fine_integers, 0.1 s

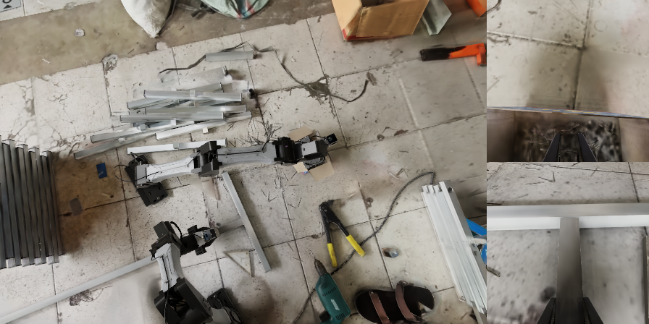R 120 -18 32, 81 -15 -57, -18 -98 0, 25. L 610 32 75, 66 -11 -75, -16 -99 0, 16. Camera 229 -34 1169, 11 16 -98, 84 -54 0
12018,-1848,3209,26962,-2378,14158,2469,61011,3201,7466,28729,-2250,10934,1617

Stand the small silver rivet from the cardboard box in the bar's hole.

11925,-2006,2712,27079,-2512,13803,0,60617,3449,5156,28934,-2220,10896,1568
